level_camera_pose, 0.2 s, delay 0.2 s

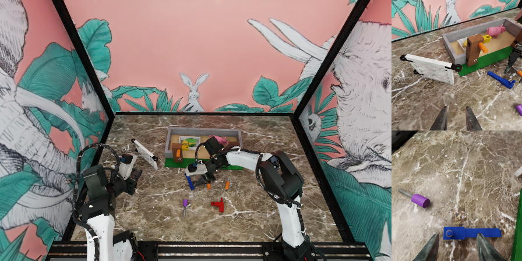R -5 830 386, -71 64 -28, -38 -1 93, 48. L -226 691 359, 38 49 79, 90 0 -43, 23. Camera 884, 0 77 64, 100 -1 0
R499708347429564472462499593048 L443673340538549579590500457023

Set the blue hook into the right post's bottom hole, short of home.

R497712343430564468462504592048 L443673340538549579590500457024
